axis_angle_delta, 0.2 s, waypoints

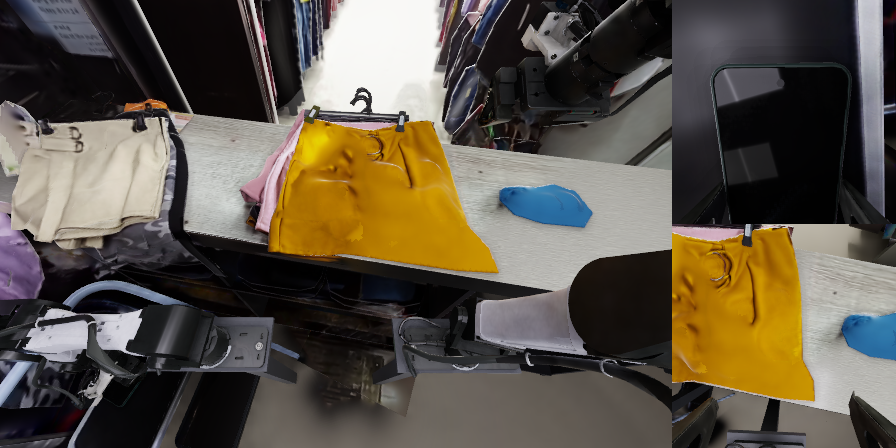R 277 -271 299, 46 2 -89, 2 -100 -1, 92. L -16 633 -393, -19 8 -98, 38 93 0, 78. Camera -79 0 552, 55 0 -84, 1 -100 0

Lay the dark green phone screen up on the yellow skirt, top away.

right position: 0.0 0.0 0.0
left position: -0.1 -0.7 1.2; gripper: 3.7
